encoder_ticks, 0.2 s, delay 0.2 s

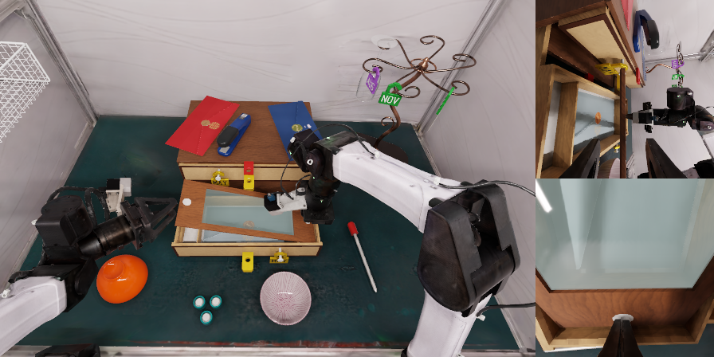R joints 29 111 88 -65 0 -62, 326 -128 80, 3 1 -100, 100 1 3, 0. L joints 3 66 18 28 51 -63, 299 188 157, 63 -74 -22, -1 -29 96, 40. Camera -20 -4 688, 61 -3 -79, 0 -100 3
2373,3313,3052,1304,2047,1346,0,2083,2799,2258,2367,2625,1332,40

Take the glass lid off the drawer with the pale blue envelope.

2373,3322,3036,1308,2042,1341,0,2005,2920,2279,2497,2555,1284,40
